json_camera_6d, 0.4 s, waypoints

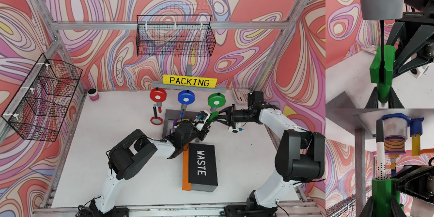R 255 40 857, -86 6 52, -31 74 -60, 23. L 219 64 862, 78 -42 46, 62 61 -49, 14. Camera 872, 0 -63 -78
{"right": {"position": [0.255, 0.040, 0.857], "rotation": [0.417, 0.670, 0.615, -0.309, 0.740, -0.597], "gripper": 0.023}, "left": {"position": [0.219, 0.064, 0.862], "rotation": [0.078, -0.668, -0.740, 0.618, 0.615, -0.490], "gripper": 0.014}}

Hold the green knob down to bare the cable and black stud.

{"right": {"position": [0.256, 0.024, 0.835], "rotation": [0.424, 0.683, 0.595, -0.311, 0.727, -0.613], "gripper": 0.000}, "left": {"position": [0.221, 0.041, 0.837], "rotation": [0.059, -0.657, -0.751, 0.619, 0.615, -0.489], "gripper": 0.000}}
